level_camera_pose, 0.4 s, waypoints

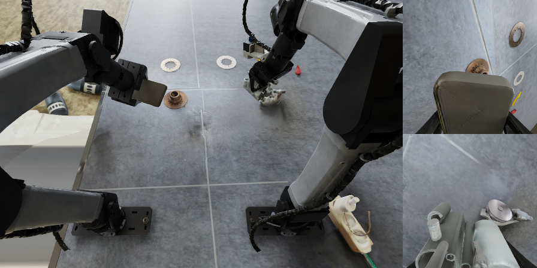R 196 432 435, -8 98 15, 81 -2 58, 69. L -178 412 390, 18 87 46, 31 -50 81, 68. Camera 560, 0 87 50, 100 0 0
R549608359492598515581498558069 L455603347518587546531450581068

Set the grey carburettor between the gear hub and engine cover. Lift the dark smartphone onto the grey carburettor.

R531612363487599507553501585028 L456602349520585549530447579028
